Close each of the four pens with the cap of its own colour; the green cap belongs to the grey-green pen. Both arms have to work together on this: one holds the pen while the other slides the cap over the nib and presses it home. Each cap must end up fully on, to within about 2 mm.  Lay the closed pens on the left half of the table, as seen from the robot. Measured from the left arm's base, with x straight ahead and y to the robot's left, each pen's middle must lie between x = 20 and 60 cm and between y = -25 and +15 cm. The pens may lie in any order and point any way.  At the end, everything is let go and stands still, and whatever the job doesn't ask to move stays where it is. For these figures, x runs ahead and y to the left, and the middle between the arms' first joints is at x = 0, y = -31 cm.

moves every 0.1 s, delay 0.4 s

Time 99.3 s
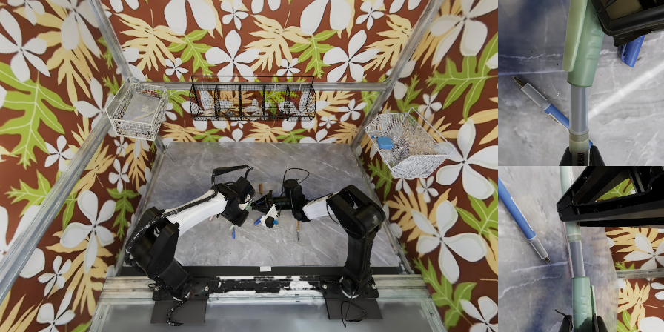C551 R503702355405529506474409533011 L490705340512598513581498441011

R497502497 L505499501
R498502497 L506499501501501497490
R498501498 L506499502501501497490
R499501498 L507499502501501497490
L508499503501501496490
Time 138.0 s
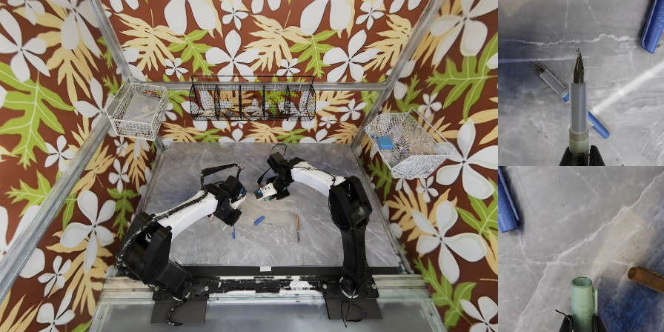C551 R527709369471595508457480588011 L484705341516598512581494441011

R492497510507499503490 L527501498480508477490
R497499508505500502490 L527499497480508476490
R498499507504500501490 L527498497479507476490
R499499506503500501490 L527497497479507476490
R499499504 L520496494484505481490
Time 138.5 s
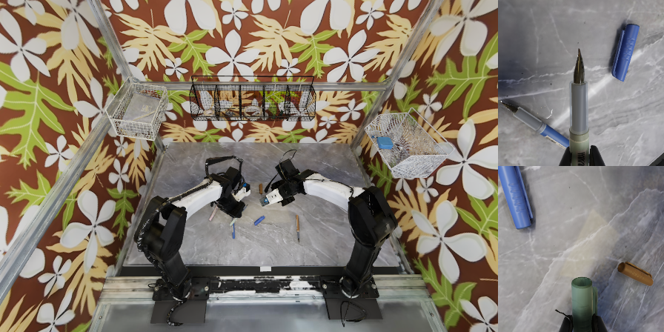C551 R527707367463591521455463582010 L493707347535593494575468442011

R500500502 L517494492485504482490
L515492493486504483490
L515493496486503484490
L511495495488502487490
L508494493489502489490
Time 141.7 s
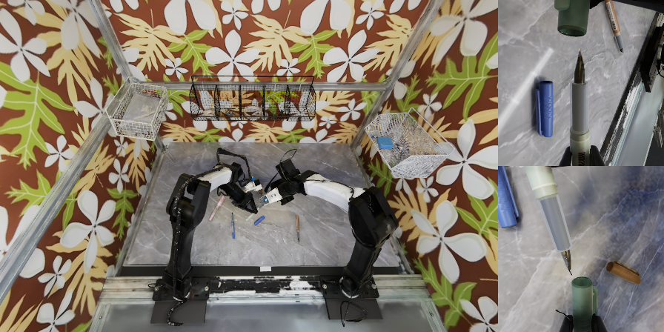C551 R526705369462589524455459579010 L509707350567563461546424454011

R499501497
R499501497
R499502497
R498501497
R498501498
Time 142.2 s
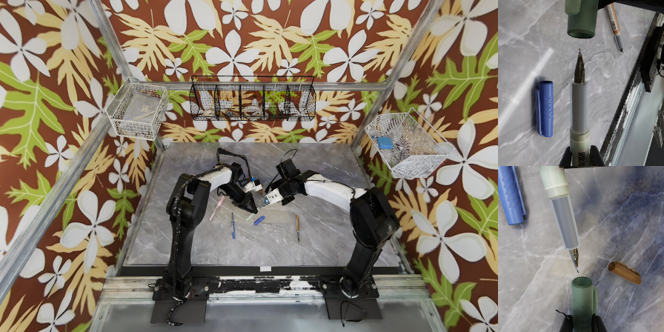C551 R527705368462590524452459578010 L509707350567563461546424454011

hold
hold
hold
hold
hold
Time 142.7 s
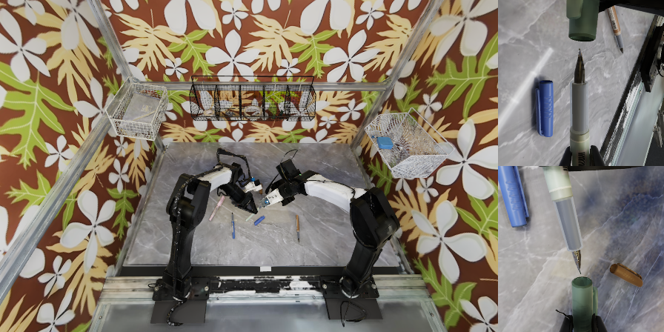C551 R526705367462590522452460578010 L509707350567563461546424454011

R497501498500499499491
R494502495
R493502494500498499491
R492502494
R494502495500498499491 L499500501
R496502497 L498500502
R498502498 L497500503500499500490
R498503498 L496500505
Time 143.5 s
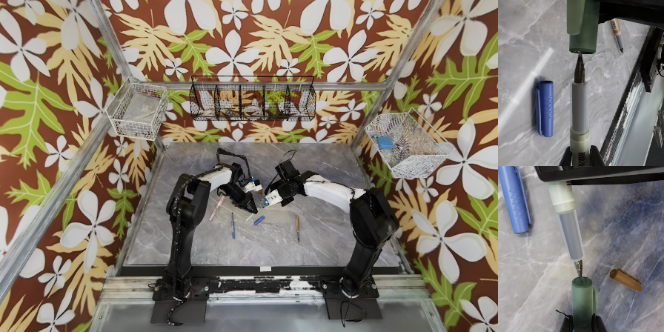C551 R525705366461589521450460577010 L509707350567563461546424454011

R498504498500499499491 L495500505500498500490
R497504497 L495500506
R497505496 L495500506
R497505494 L496500505
R496505493499498498491 L497500505
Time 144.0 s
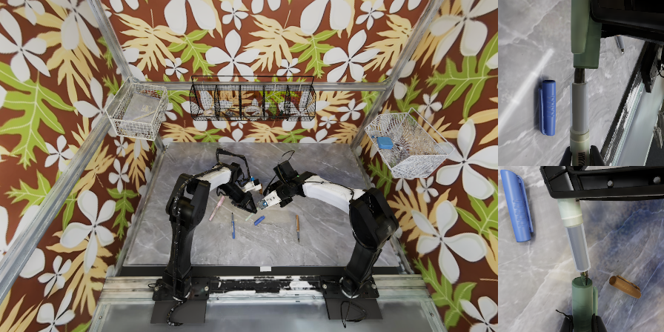C551 R523705365460589521450459576010 L508707350567563461546424455011

R496505492 L498500505
R496505492499498498491 L500500504
R496505491498498498491 L502501502501500500490
R497504492498498499491 L504501500
R498504493 L506501498501502500490
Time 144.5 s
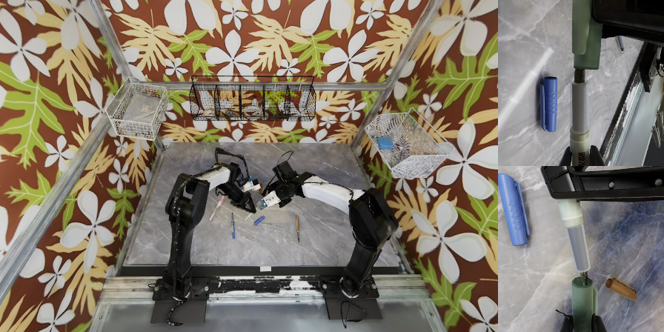C551 R522705365460589522449458575010 L507707350567563461546423456011

R499503493 L508500496
R499503493 L509500495501503500490
R499502493 L509500495501503500490
R499502494 L509500493501503500490
R498501495 L510500493500503500490
R497500496 L510499493500503500490
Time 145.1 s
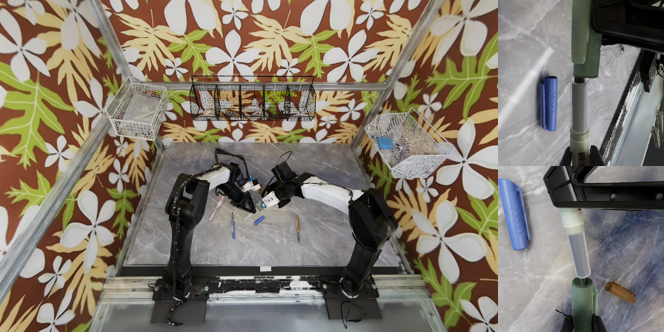C551 R521705365460589522448458575010 L508707351567563461546423455011

R496500497 L508499496
R495500497 L506498498501501499490
R495500498 L504498500
R495500498 L503498502501500498490
R495500499 L503498502
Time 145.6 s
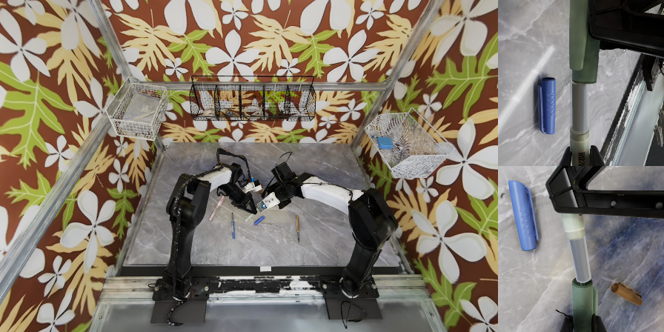C551 R522706363461590520448461575010 L508708349566564460547424454011

R496500499 L504498501
R496500499 L505498501
R496500499 L505498501
R496500500 L505498501
R497500500 L505497502
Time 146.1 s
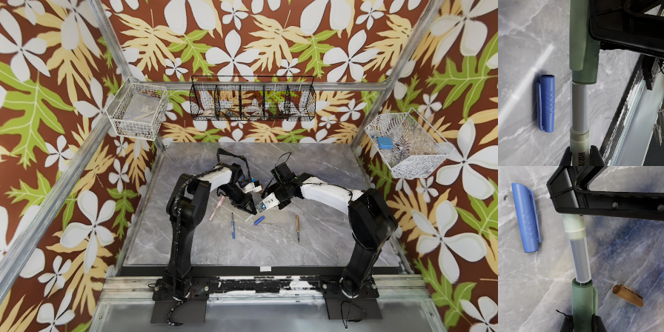C551 R522706363461590520447461575010 L508708349565564460547424455011

R497499500 L505497502
R497499500 L505498502
R497499500 L505497502
R497499500 L505497502
R497499500 L504497503
R497499500 L504497503
R497499500 L504497503
R497499500 L503497502
R497499500 L503497502
R497499499 L503497502
R497499499 L503497502
R497499500 L503497502
R498499499 L503497502
R498499499 L503498502
R498499499 L503498502
R498499499 L503498502
R498500499 L503498502
R500500501 L504498500
R501501503500500500491 L506498498501501499490
R502501503 L507498497
R503501503 L508498495501502499490
R503501503500501500491 L509498494
R502501503 L509498492500503499490
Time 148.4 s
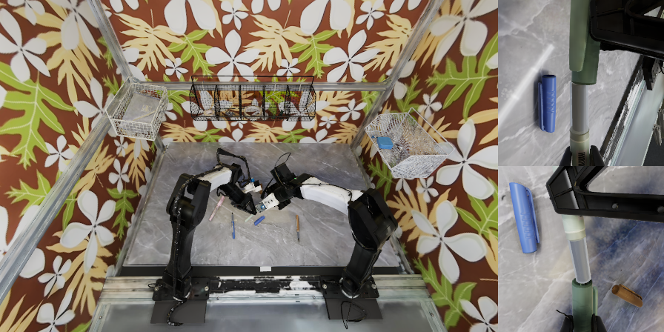C551 R522706363461590521447460575010 L508708349565564460547424455011

R502501502 L508497492
R501501502 L507497492
R502502502 L502499492498502502490
R501502502500500500492 L501499492498501502490
R499502501 L499499493498501502490
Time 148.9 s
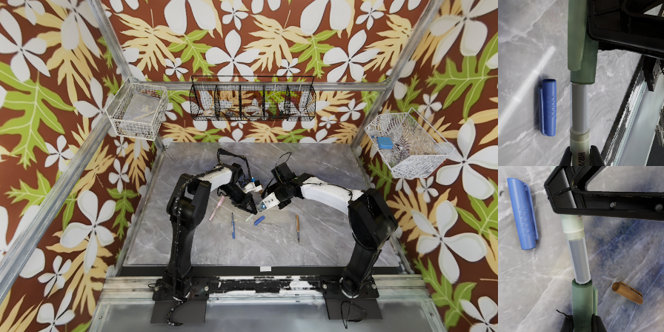C551 R522706363461590520448460575010 L510708350567564461545424453011

R498501500500499500492 L498499495498500502490
R498501499 L496499496498500502490
R497501499 L495499498498499502490
R497501499 L495499498498499502490
R498501499 L495499497498499502490
R498502498 L496500497498500502490
R499502498 L496500496498500503490
R499502498 L496500496498500503490
R499502498 L496500496498500503490
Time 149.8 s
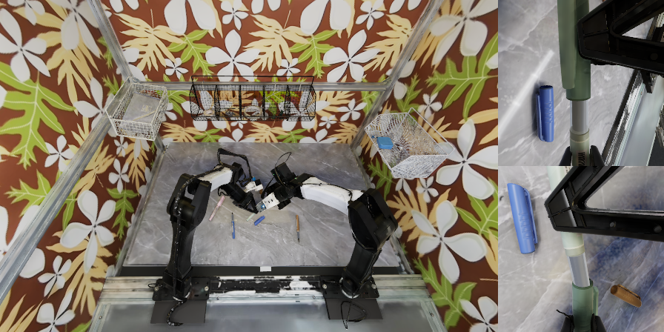C551 R521706363461589521448459575009 L510707351567563462545424453011

R500502498 L497500497498500502490
L497500497
L498500498
L498501499
L498501499
L498501499
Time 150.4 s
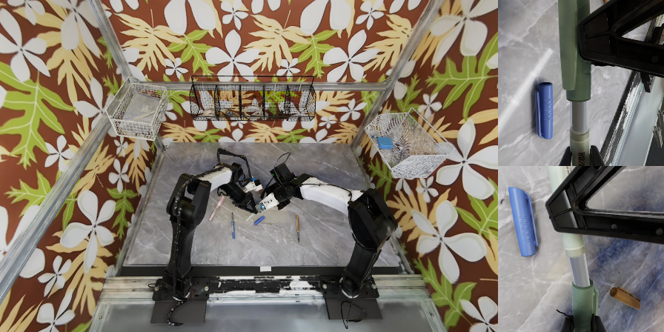C551 R521706363460590520447460575009 L509707350567563461545423454011

R501502500
hold
R502501501
R507502508498501498492 L486501499
R513502515497502498492 L473501499
R514503520493505495492 L460501498
R517505520489508492492 L451501496
R523508519486511488492 L444502491498501503490
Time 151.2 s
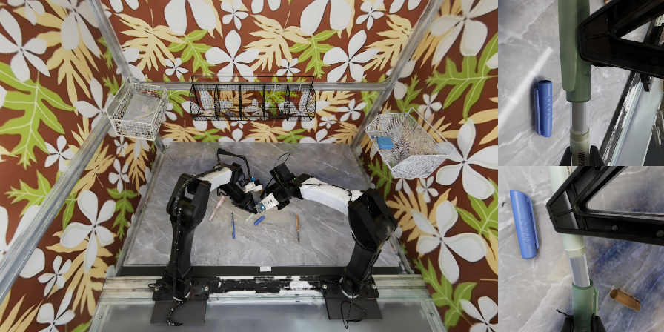C551 R520706362460589519447460575009 L509707350567563460546423455011

R533511514488512485492 L451503486496502506490
R541517515484517479492 L449504481495502508490
R548523520480521473493 L445505477492502510490
R542528523478522472500 L456503478492502509490
R536528515477520473500 L471502478493503508490
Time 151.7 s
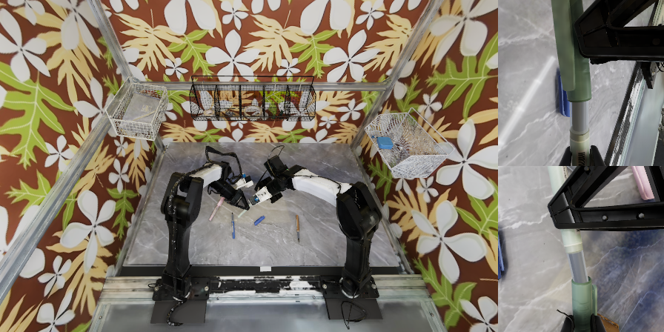C551 R509703368451587509446462575008 L498706355572560466540424449011

R536532504483516476500 L483502477493504507490
R500500500500500500500 L500500500500500500490
R500500500500500500500 L500500500
R501492506
R507489510503502498500 L498501493496500502490
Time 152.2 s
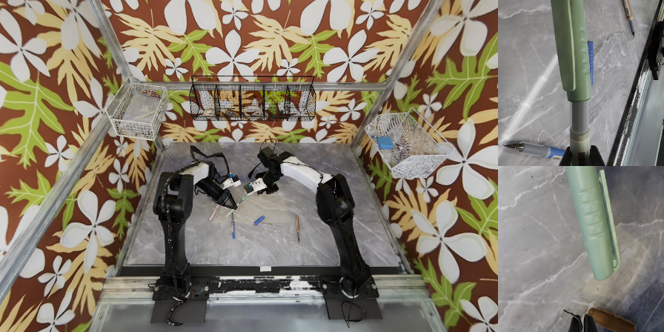C551 R512712377468594495456490589000 L487707355572561466542424450011

R515497509502503495500 L496502490495500503490
R520501507501503493500 L496502489494500503490
R520502508501503493500 L496502490494500503490
R520502508501503493500 L496502490495500503490
R518502506501503493500 L496502491496500503490
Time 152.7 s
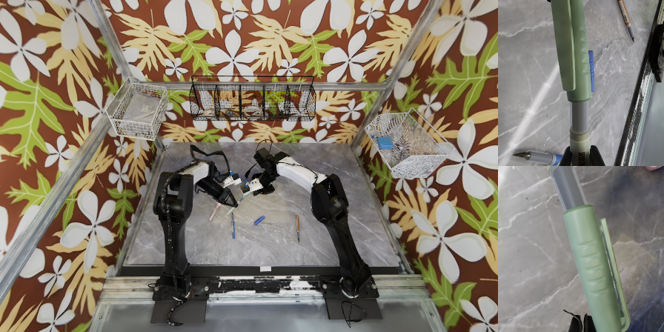C551 R507712375462592493455488588000 L488706358573561470540426447011

R517503506502503493500 L497503493497500503490
R514503505502502494500 L497502495498500502490
R508502503501501496500 L498501498
R504500501 L498501499
hold
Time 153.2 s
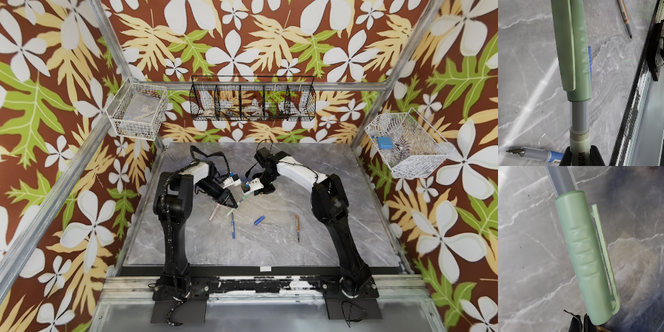C551 R510711376465593493456490589000 L487706356573560467541424450011

hold
hold
hold
hold
hold
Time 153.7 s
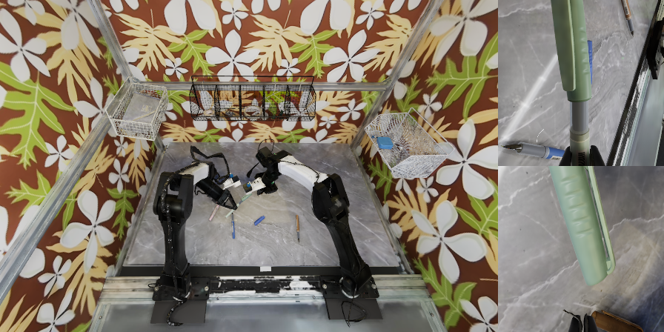C551 R512712377469595494456491589000 L487707355572561466542424451011

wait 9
R499500499500500501540
R499500499500500501540
R499500499500500501526
hold
hold
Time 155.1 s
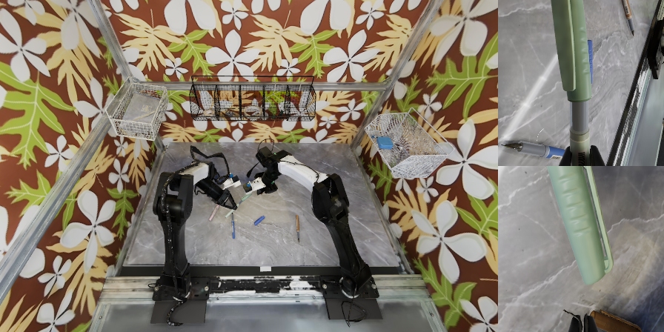C551 R512712377468595495456490589014 L487707355572561467542424450011

hold
hold
R497498499502497501500
R492495499504495503500
R484491498509489506500
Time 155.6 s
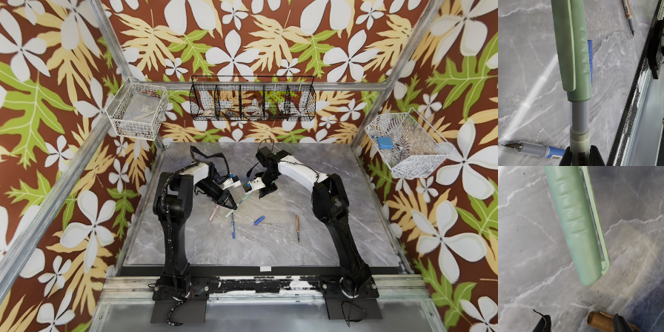C551 R512712377468595495456490589040 L487707355572561467542424450011

R477486497513485508500
R472481493517482510500
R468474492519481512500
R473473495517485511500
R476475499514490509500
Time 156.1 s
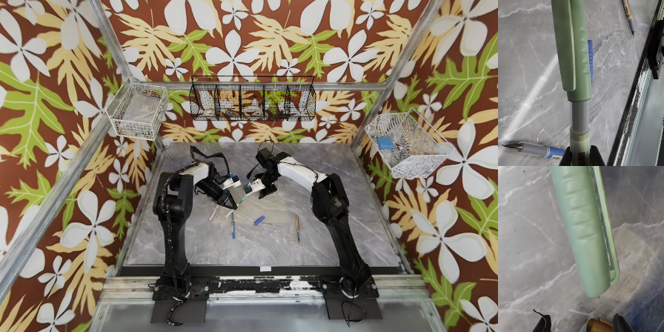C551 R511715376466594495451487586040 L487707355572561467542424450011

R481479499510495506500
R483482496507497504500
R485483494506497503500
R487482495505498503500
R488483494505499503500
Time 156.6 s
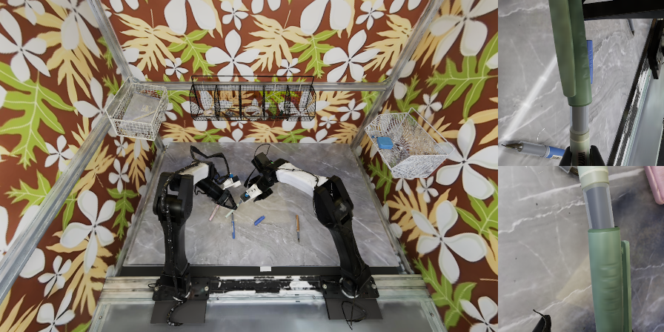C551 R503712373458591501440471574040 L487707355572561467542424450011

R488483494504499502500
R487484492504499502500
R488484493504500502500 L501499501
R491484496504500502500 L501499502
R493484499503501502500 L501498501
